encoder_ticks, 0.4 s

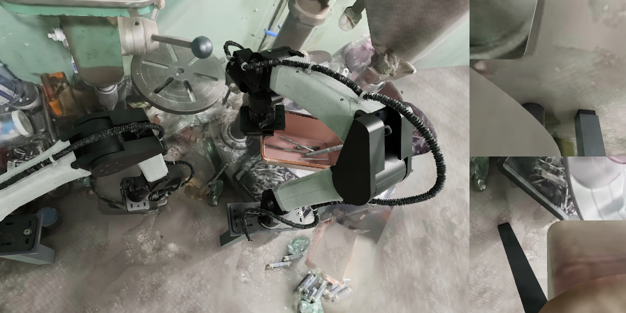R joints 22 81 56 -76 19 32, 188 -293 508, -6 -37 -93, -14 -92 37, 5. L joints -68 158 78 -30 -6 11, 123 52 168, -3 35 -94, -99 -16 -3, 7. Camera -127 -9 1100, 38 -30 -88, -12 -95 27
2293,2972,2681,1188,2261,2416,5,1277,3847,2938,1708,1980,2178,7

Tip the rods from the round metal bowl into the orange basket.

2082,2862,2606,1237,2327,2175,0,1252,4003,3118,1637,1854,2154,0
